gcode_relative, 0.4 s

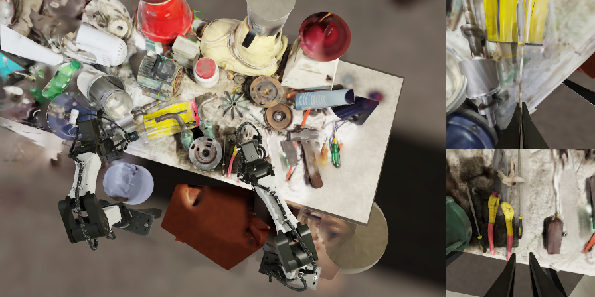R 301 -74 58, 15 8 -99, 19 -98 -5, 21. L 253 406 39, 34 -10 -94, -77 -61 -21, 2. Camera 153 -19 1449, 13 4 -99, 29 -96 0

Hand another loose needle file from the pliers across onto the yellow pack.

T1 G91 G1 X-0.6 Y-0.4 Z-1.3 A0.1 B-0.3 C-0.2 S20.8
T2 G91 G1 X0.3 Y-0.2 Z0.2 A0.0 B0.2 C0.2 S0.0
